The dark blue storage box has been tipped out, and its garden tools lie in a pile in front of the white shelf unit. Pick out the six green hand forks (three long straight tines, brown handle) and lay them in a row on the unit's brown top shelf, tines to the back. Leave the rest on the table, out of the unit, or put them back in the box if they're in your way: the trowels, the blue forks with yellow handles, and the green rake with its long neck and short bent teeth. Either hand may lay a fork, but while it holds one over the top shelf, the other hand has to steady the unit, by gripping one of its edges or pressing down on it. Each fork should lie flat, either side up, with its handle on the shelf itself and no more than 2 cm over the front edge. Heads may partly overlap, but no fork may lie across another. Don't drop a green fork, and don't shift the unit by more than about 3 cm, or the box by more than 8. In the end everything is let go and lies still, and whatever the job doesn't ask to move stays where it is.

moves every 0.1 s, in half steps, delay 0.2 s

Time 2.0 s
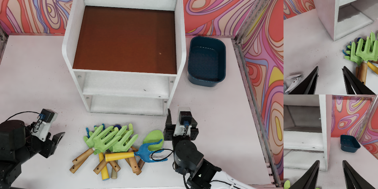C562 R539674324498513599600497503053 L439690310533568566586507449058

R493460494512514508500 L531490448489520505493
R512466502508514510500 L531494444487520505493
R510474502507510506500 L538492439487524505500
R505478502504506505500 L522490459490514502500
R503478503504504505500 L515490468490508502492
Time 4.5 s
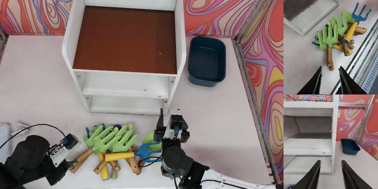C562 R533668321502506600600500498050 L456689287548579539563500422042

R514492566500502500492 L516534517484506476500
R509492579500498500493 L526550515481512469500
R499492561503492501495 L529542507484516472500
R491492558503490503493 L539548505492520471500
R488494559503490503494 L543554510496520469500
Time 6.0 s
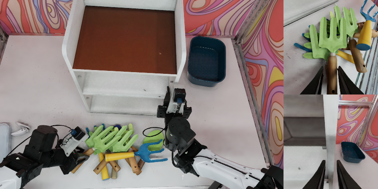C562 R536666340503506600600500497026 L462708294563573526560475424034

R502502499500500500492 L502508490498504496492
R499504498499500498492 L503502492499504498492
R499504498499500498493 L503502492499502498492
R502504499499500498494 L500502496500502500492
R504504498497502499495 L498504496498500501495
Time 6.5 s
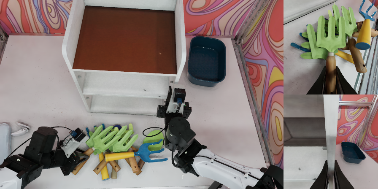C562 R536666341503505600600500497013 L463709293565572525559474423023

R502504499498500501495 L498502496498500501495
R502504499498500501495 L498502496498500501506
R502504499498500501506 L498484496
R502504499 L498466496
R499504498 L496438495
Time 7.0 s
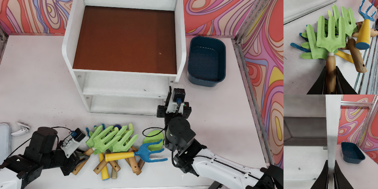C562 R536666341503505600600499497012 L463709293565572525558474423022

R502504499 L496410502
R502504499 L497416503
R502504499 L495424498
R499504498 L490440491
R499504498 L491438493
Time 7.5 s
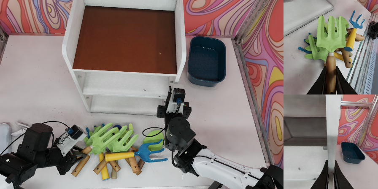C562 R536666341503505600600499497012 L462698292566571525558474423022

R502504499 L493438499
R502504499 L496452502
R502504499 L494458502
R500504500 L495460504
R502504499 L496456506506500500500
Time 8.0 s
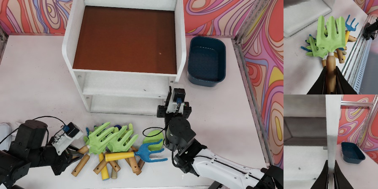C562 R536666341502505600600499498012 L461691290565573523558472424022

R500504500 L499456509508502499500
R500504500 L499458507508502499500
R500504500 L499462509508500499500
R502504499 L499464509507500497500
R500504500 L499462509507500497500
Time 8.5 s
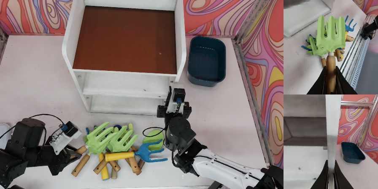C562 R536666341502505600600499498012 L460687290564573522558472424022

R500504500 L500464511507500497500
L500466511510500498500
L502472510510500498500
L500474511508500499500
L501474513508500499500
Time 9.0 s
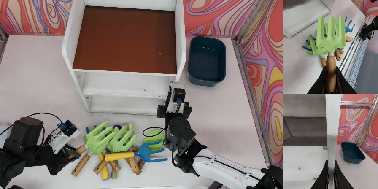C562 R536666341502505600600499498012 L460686289564573521558471424022

L501474513508500499500
L501478513508500499500
L500490506
L499498503
hold
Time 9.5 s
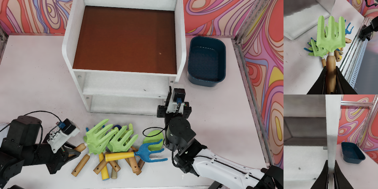C562 R536666341502505600600499498012 L460683290565572523558473423022

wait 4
L505472507504494500508
L513446510507488501500
L520404516511476500500
L524382516513468499500
L520374522511458500500
L515378526508452503500
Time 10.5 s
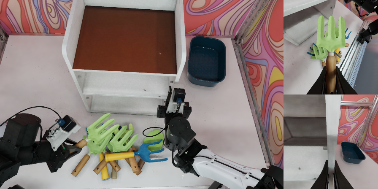C562 R536666341502505600600499498012 L464672292565570530559478422022

L512384534506446504500
L509390544505444507500
L507398558506438508500
L503398570508434510500
L499414591509432511500
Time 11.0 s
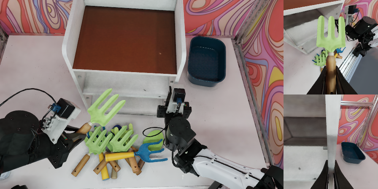C562 R536666341502505600600499498012 L471642294560564548571485432022

L495432608506432515500
L487460609504438516500
L483482606502444516500
L481500596500452515500
L483506594498456516500
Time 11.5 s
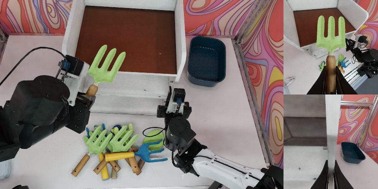C562 R536666341502505600600499498012 L477624312537564567590492458022

L487508594499460513500
L488514596499462513500
L488516566498470512500
L488516566498472512500
L488514570498470512500
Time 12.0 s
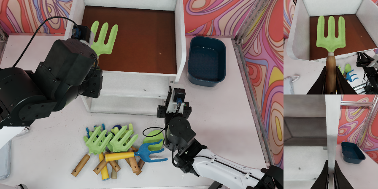C562 R536666341502505600600499498012 L477624331517567573598498479022

L488512587498466512500
L488520566498472512500
L483540548496478512500
L477550533496484510500
L477546538499484509500
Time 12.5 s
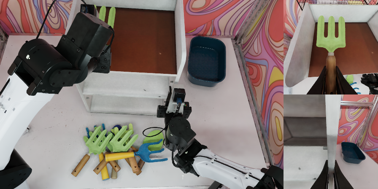C562 R536666341502505600600499498012 L478624345505567574600501492022

L482534540502486506500
L490516534507490501500
L494514526509492501500
L492522518505494502500
L489518511505494502500
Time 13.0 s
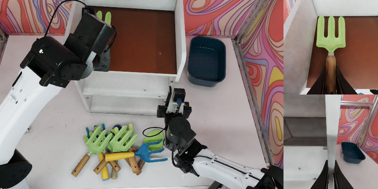C562 R536666341502505600600499498012 L475632350499570571600504497022

L488516507505494502500
L487522505502494504500
L487528505500496504500
L487528505499496507500
L489528505497496508500
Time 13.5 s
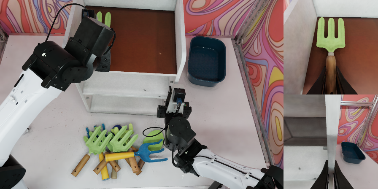C562 R536666341502505600600499498012 L475634351500568574600502498022

L488528503495496509500
L490528502495496509500
L490528502495496509500
L490530502495496509500
L489528500495496509500
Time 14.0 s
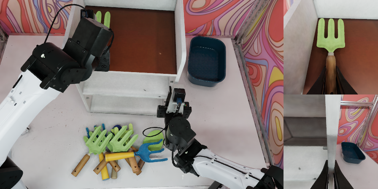C562 R536666341502505600600499498012 L475634352500567575600502498022

L491528499493496509500
L491528499493496509500
L490528498492496508500
L492528497492498508500
L494526496490498506500
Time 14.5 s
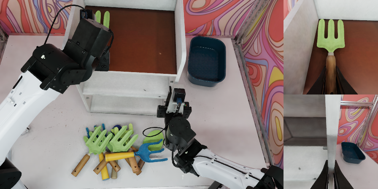C562 R536666341502505600600499498012 L475634352499565576600502499022

L495526493490500506500
L495526493490500506500
L499502498494500507514
L503480501497500508511
L500458506507500506506
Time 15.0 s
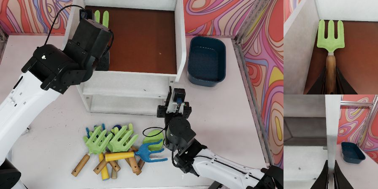C562 R536666341502505600600499498012 L474634353499565576600502500025

L500436511519500505500
L498418512530500500500
L502400514540500498500
L504396488545500494500
L501392456546500492500
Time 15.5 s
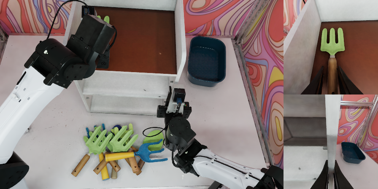C562 R536666341502505600600499498012 L473632354493564576600510501034

L503400451538502488500
L502404441534500484500
L498424434526498485500
L497450419519496488500
L500454433516498487500
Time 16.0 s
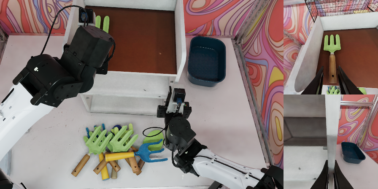C562 R536666341502505600600499498012 L473624347493552585599512500034

L489474437512500486500
L482496436507502486500
L481512428503506486500
L494490448508506482500
L496494458507510480500
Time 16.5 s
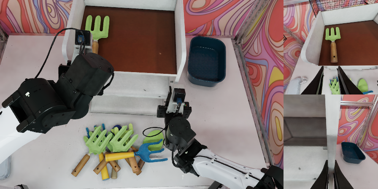C562 R536666341502505600600499498012 L472627333494553585599516497034

L498512464503512481500
L498534458499518483500
L508514466501516480500
L512510467502520480500
L514514466502522480500
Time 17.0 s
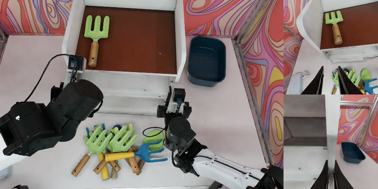C562 R536666341502505600600499498012 L467638324497557582598517492034

L508534458498526484500
L514514466501522482500
L517512469501522480500
L519518466501524480500
L514534460498526484500
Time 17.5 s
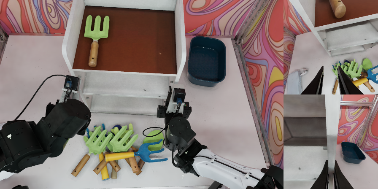C562 R536666341502505600600499498012 L463650316505563578597515481034

L515516468499522483500
L519514468499522483505
L519520468499524483505
L514536460498526484500
L517520469499522483500
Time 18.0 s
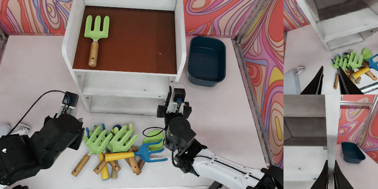C562 R536666341502505600600499498012 L461661309513568572595513471037

L520516470499522483500
L522520469499524483500
L515536463496526484500
L518520471498522484500
L521518472498522484500
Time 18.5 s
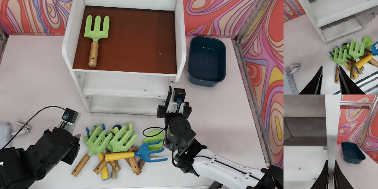C562 R536666341502505600600499498012 L458675301519574565591511460038

L520524470498524484500
L516536465496526484500
L516524472498522486500
L521514478500520485500
L524506484502518484500
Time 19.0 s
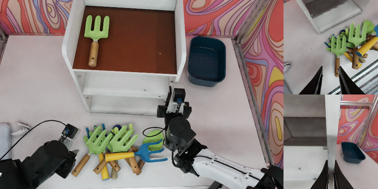C562 R536666341502505600600499498012 L455688293526579555585508449038

L524504484502516484500
L523498488502514484500
L525492492504514483500
L524488496504512483500
L525486498504510483500
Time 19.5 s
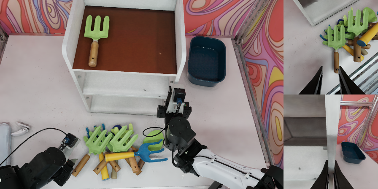C562 R536666341502505600600499498012 L453695288530582550582505442038

L525486498505510485500
L525486498505510485500
L523484499506510484500
L525480503506508484500
L526476505506508484500
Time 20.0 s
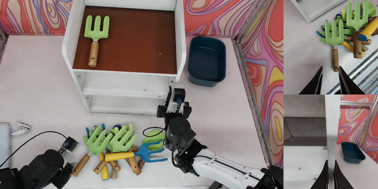C562 R536666341502505600600500498012 L453698286532583547580504440038

L527472508506506484500
L527470508508506484500
L527470508508504484500
L527470508508504484500
L523474508507504486500
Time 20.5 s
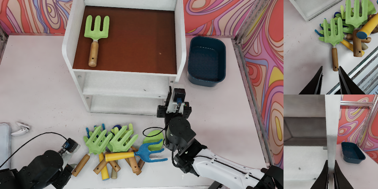C562 R536666341502505600600500498012 L453699285533583546579503438038

L518478506504502490500
L512484504504502494500
L508488503
L505488502
L502490504
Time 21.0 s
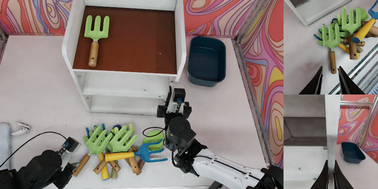C562 R536666341502505600600500498012 L455697286538580547578500437038

L501492502
hold
hold
hold
hold
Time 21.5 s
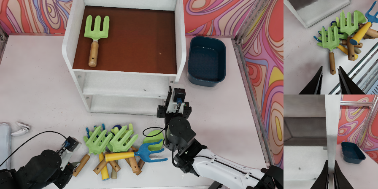C562 R536666341502505600600500498012 L456695286539578548578500437038

hold
L501522497498496501500
L505542496498492501500
L507572495497486503500
L505598496493480505500
L503580501495478504500
L504558509499480498500
L509542518503484492500
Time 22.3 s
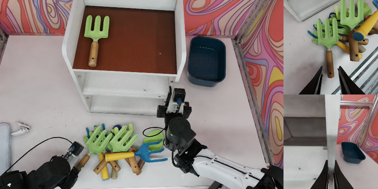C562 R536666341502505600600500498012 L457705284535581546579501438038

L507544517504488494500
L504548514501492497500
L500532511503494497495
L499518509503494497495
L496512506501496497492
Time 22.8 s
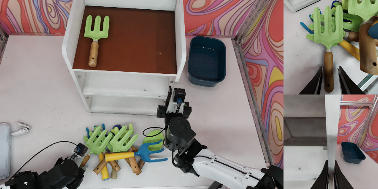C562 R536666341502505600600500498012 L459714285533581548582501442038

L493512503500496500492
L489514500498496501492
L488516498499496503492
L488516498499498503492
L490512498499498503492
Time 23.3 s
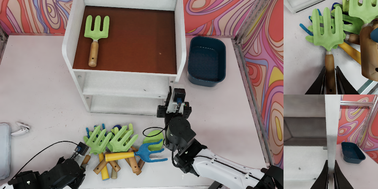C562 R536666341502505600600500498012 L460714287534580549582500443025

L490514496497498503495
L489514494496500506495
L489494494496500506506
L491474495496500506500
L488444492496500506500
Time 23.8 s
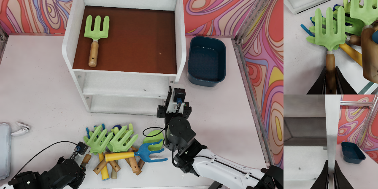C562 R536666341502505600600500498012 L460714287535579551583499444022

L492412492
L500380494
L498370490
L493394488
L488416488
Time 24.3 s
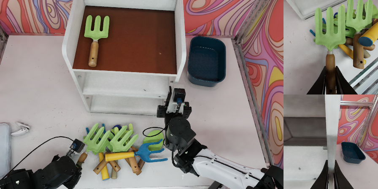C562 R536666341502505600600500498012 L459703286533580549583500444022

L486444493
L491454495
L497464499
L503466503
L507466506506498493500
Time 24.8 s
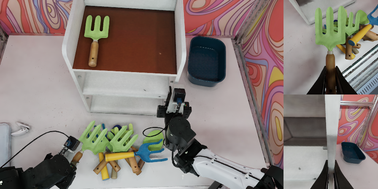C562 R536666341502505600600500498012 L457692284531582547583501444022

L510466509505500491500
L513464510507500491500
L515462509507500491500
L514468507507500491500
L507482506505500496500
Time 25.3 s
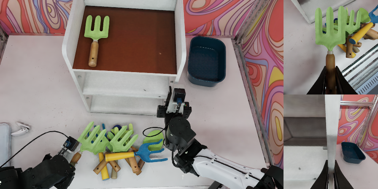C562 R536666341502505600600500498012 L456691284530583547583501444022

L503494503
hold
hold
hold
hold
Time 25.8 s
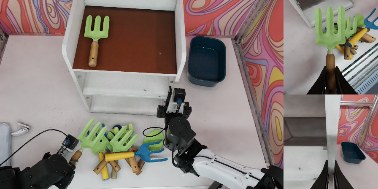C562 R536666341502505600600500498012 L457688284532581549583501445022

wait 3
L509474505506494498508
L515446509510490498500
L522408517516482498500
L521392524520472501500
L516386528522466506500
L508386529523462508500
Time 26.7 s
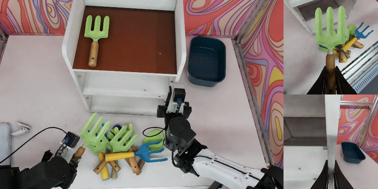C562 R536666341502505600600500498012 L462676286535576555584500446022

L502388536524460510500
L498392542524460512500
L494396554524460512500
L497398562523462514500
L500410578520464518500
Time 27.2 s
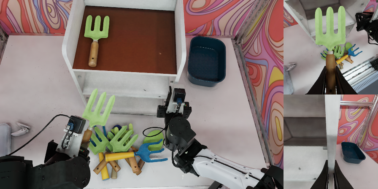C562 R536666341502505600600500498012 L472650291525567570593504463022

L501420592517466519500
L496446595513472521500
L497464588509482522500
L499478581505488524500
L506484582502490521500
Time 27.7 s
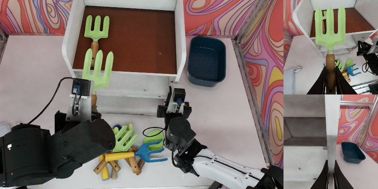C562 R536666341502505600600500498012 L477630307509558581599506485022

L509488585501492519500
L512492586499494518500
L516496586498496516500
L521496587497496514500
L520500585495498513500
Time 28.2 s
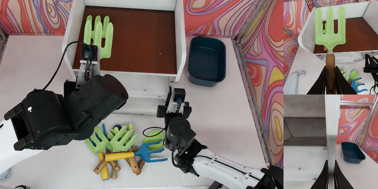C562 R536666341502505600600500498012 L479624325497555583599512495022

L518512586493498514500
L513526583492498516500
L511538573490498517500
L507554553489502515500
L504562535488504514500
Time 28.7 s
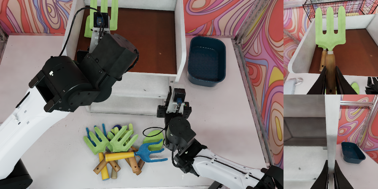C562 R536666341502505600600500498012 L483620343492553585599512502022

L501562523489506511500
L501544517495506504500
L498522510
L495516504
L495520504
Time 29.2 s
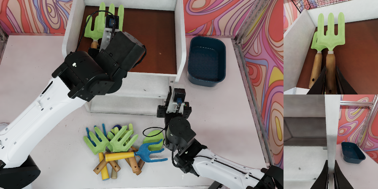C562 R536666341502505600600500498012 L484631349488556582598519501022

L496526506
L495532504495502504500
L495536504493502505500
L496536502492502506500
L496536502492502506500
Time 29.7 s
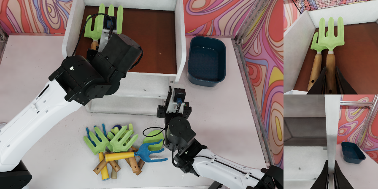C562 R536666341502505600600500498012 L484631350490554584599516501022

L496534500490502508500
L496534500490502508500
L495534498490502508500
L493534499490502508500
L495532498490502508500
